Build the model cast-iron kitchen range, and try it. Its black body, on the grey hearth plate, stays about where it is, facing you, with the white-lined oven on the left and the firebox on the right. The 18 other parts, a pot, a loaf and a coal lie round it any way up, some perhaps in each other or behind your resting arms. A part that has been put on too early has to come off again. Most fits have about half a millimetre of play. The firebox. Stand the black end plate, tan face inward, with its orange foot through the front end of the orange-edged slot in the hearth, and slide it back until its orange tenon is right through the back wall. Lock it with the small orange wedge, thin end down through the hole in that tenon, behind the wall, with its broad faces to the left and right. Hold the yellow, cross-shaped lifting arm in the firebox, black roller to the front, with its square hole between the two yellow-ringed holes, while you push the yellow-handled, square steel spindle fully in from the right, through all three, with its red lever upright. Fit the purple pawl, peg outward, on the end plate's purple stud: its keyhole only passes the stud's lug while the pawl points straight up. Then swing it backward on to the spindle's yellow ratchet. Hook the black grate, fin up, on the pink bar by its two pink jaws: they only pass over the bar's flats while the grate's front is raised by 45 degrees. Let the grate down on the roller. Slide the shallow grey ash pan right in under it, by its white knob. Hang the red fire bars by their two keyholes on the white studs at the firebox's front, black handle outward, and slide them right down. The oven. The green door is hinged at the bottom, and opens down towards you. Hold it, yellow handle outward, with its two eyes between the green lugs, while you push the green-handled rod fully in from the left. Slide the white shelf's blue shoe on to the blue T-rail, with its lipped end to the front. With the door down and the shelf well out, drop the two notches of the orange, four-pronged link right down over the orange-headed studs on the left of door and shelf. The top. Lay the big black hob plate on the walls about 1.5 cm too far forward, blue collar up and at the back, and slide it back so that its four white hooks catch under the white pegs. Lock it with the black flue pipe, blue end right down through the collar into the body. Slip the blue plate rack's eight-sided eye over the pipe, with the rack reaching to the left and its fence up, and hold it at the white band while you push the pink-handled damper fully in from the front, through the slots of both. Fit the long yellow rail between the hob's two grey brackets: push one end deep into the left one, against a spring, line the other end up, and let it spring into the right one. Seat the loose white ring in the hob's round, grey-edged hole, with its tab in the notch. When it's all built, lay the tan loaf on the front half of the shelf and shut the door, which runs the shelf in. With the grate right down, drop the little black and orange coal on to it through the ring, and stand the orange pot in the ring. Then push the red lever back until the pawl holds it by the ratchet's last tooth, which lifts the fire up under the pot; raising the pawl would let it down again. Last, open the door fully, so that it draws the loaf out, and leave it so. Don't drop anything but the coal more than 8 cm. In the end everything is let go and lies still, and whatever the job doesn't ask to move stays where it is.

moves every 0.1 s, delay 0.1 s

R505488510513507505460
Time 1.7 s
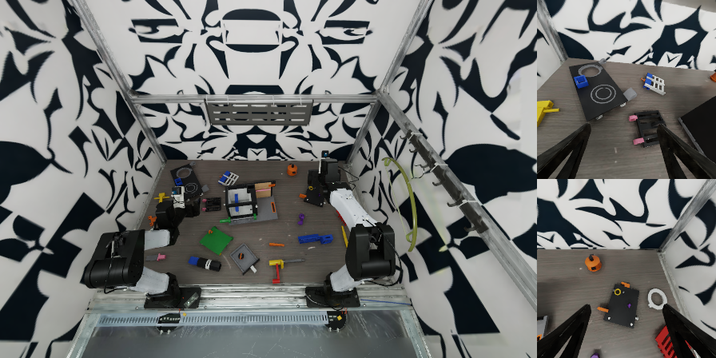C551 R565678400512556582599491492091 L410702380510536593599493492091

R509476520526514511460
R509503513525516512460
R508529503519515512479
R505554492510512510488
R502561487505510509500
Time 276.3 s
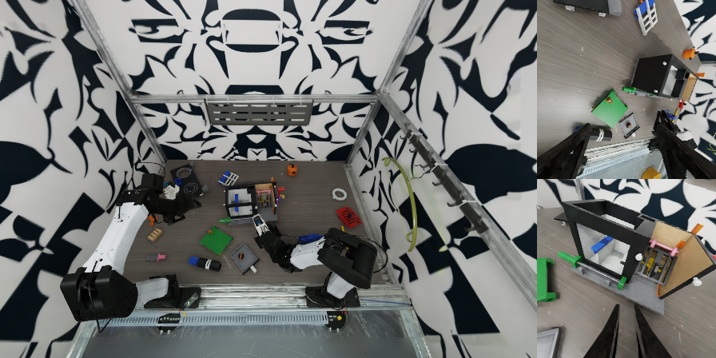C551 R494708350459540582583478552018 L424681350540583538582449525090

R482525458478462473500 L452499490525526535500
R486523454476460474500 L452494490523523535500
R490519450475459475500 L455487492521516533500
R495517447473459477500 L458482494520511531500
R498513447473461480500 L467488493514505523500
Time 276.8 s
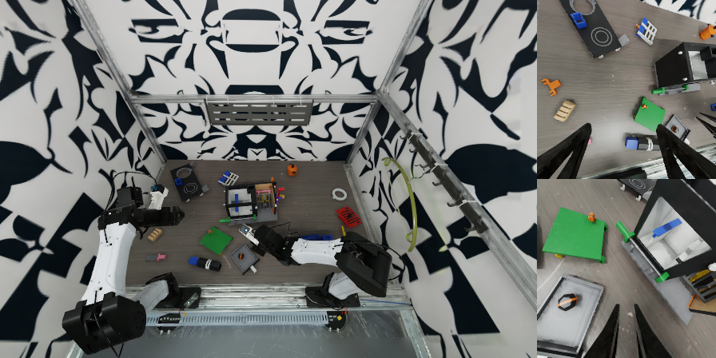C551 R486711337445568548545476586018 L407680345520581555598481492090

R500509447473463482500 L474496491509500516500
R498506455476469486500 L484503494505499510500
R495506463479474489500 L490504497503499506500
R496514473483481490500 L493501500502499505500
R496519480486487491500 L492499501502498504500
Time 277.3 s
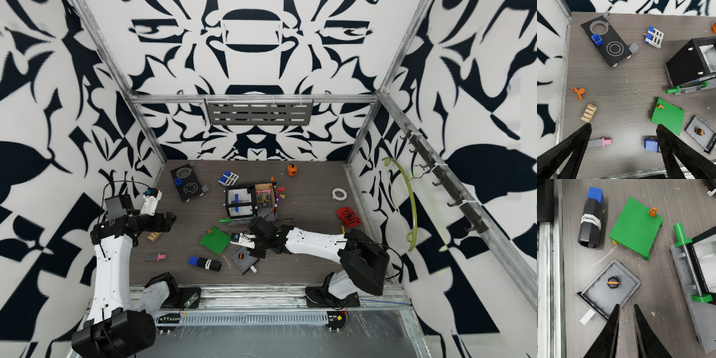C551 R481709325444582511508492599018 L401678342511578561599496488090

R499516486490492493500 L493499501502498504500
R501511490492495495500 L493499501502498503500
R501505493494497497500 L494500501502498503500
R501504494494497497500 L496500500
R500504495495497498500
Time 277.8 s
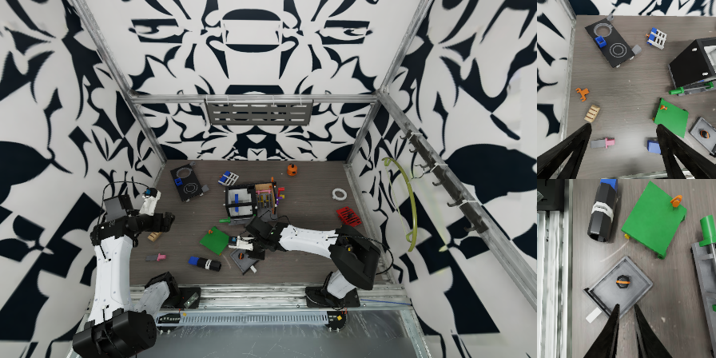C551 R480713322448585503502498600018 L400678343508578563599499489090

R500504495495497498500
R501504495496498498500
R502504496497499498500
R501502498
hold
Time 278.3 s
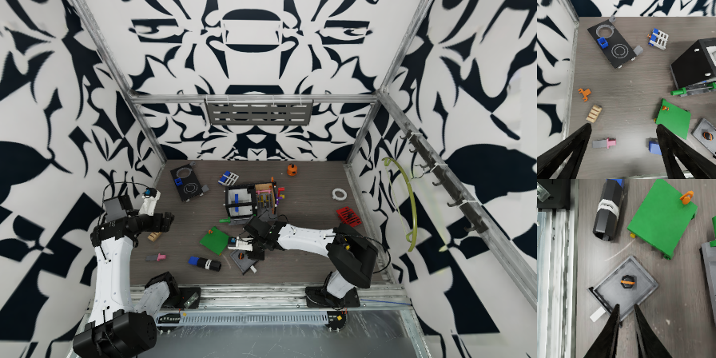C551 R480714321450586498499502600018 L399678343507577563599500490090

hold
hold
hold
R500500501500500500527
R500500501500500500527
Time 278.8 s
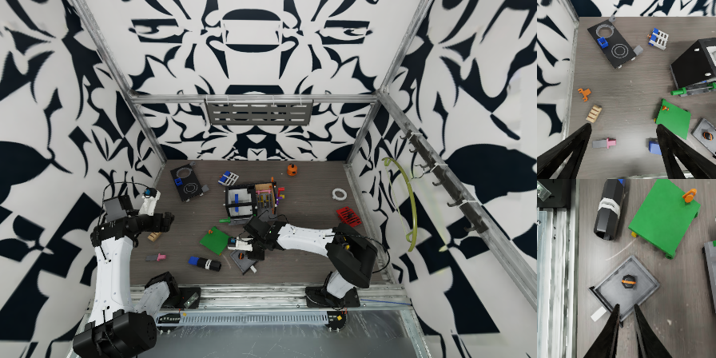C551 R480714320450587497499502600025 L399678343507577563599500490090

R500500501500500500514
hold
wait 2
R492507503501501502500
R484513506502502503500
R485512506502502503500
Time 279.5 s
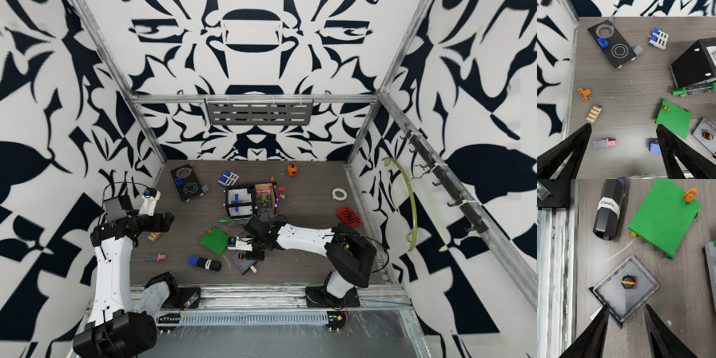C551 R480715321450587497499502600045 L399678343507577563599500490090

R486513505502502503500
R487511503502501503500
R488514501501501502500
R491512499
R493510498
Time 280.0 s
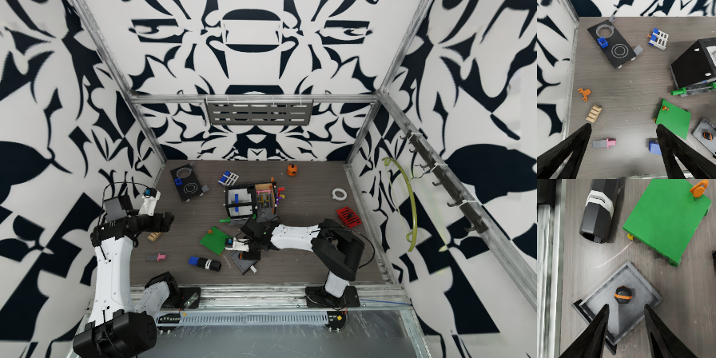C551 R476721323449586498499502600045 L399678343507577563599500490090

R493508498501501501500
R494509498
R495511497500501499500
R495510497
R495510498
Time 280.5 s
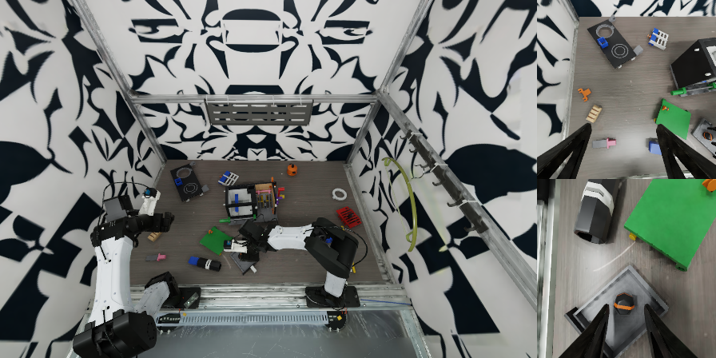C551 R474725322450586497498503600045 L399678343507577563599500490090

R494507499
R495504500
R496501500
R497501500
R498501500
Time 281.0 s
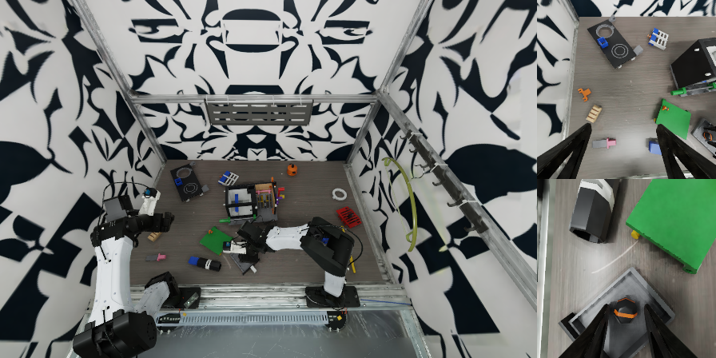C551 R474727322450586496498503600045 L399678343507577563599500490090

hold
hold
R501502499
R502502499
R503503498
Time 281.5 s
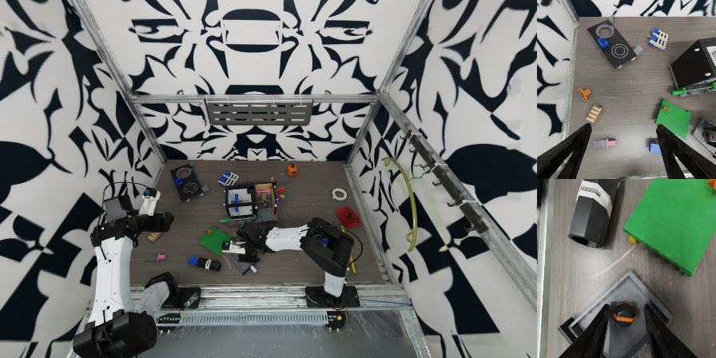C551 R472726322449586498499501600045 L399678343507577563599500490090

R503503498
R503502499
R502501499
hold
hold
R501500500499500499460
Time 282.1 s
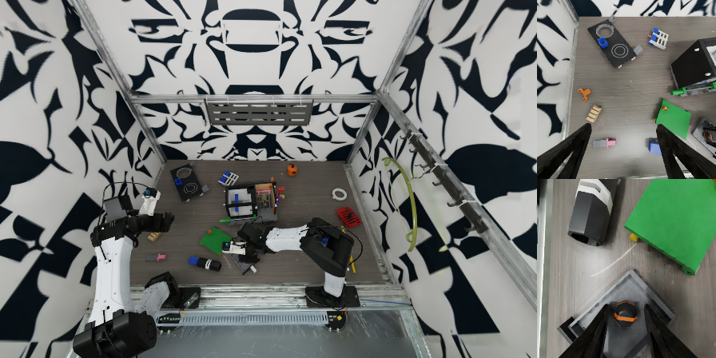C551 R473727322449586498499502600045 L399678343507577563599500490090

R501500500499500500460
R500500500499500500476
R500500500499500500476
R500500500499500500476
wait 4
R506492496498499497490
R512483494497499494490
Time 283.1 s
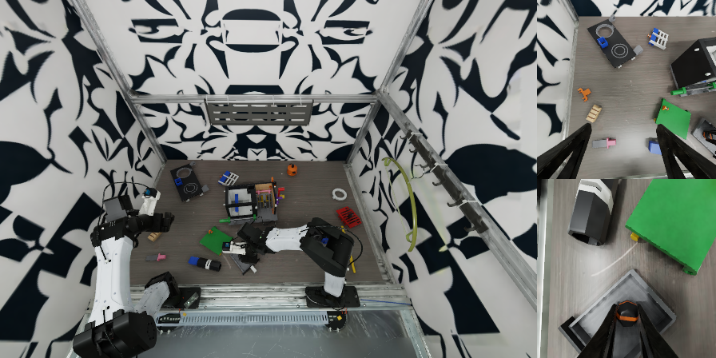C551 R473727321450586498499502600025 L399678343507577563599500490090

R520473499500501494490
R525463506503502496490
R538456515506505501490
R550456521509508503490
R566469519509510503490
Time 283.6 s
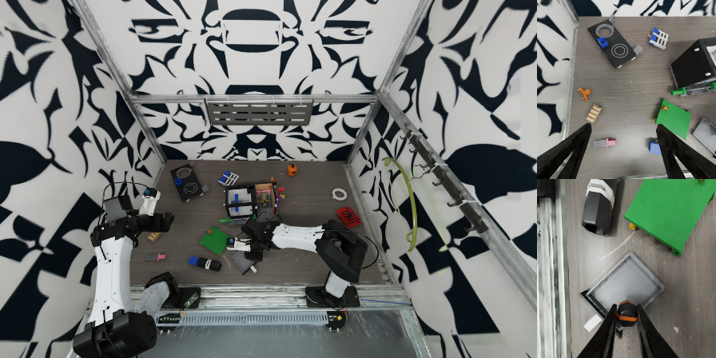C551 R482717322453588498504504600025 L399678343507577563599500490090

R575483513508511502490
R572499508505511502490
R565508505504510502490
R550514501502507503490
R539517500501506504490
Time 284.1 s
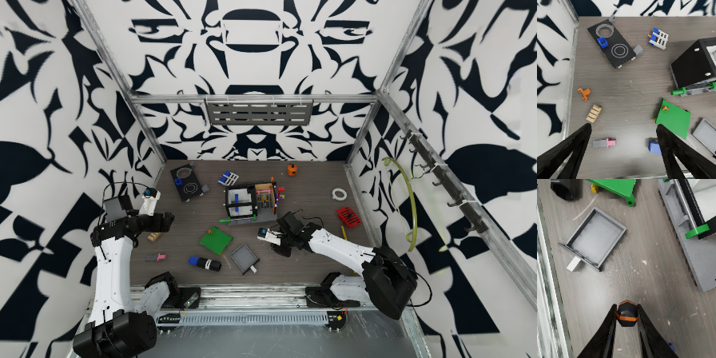C551 R510714328451586513524499597025 L399678343507577563599500490090

R527516501502504504490
R519515503503504504490
R512514501502502503490
R510514499501501502490
R504508500
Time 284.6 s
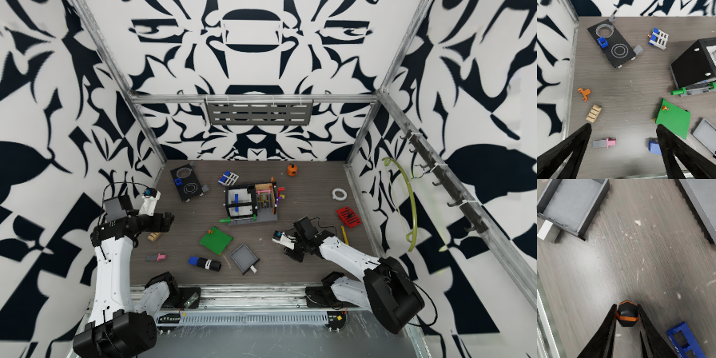C551 R523723326453587514534504594025 L399678343507577563599500490090

R501503501503498501490
R498499503503498502490
R498498503504498502490
R498498502503498502490
R498498502503498501490
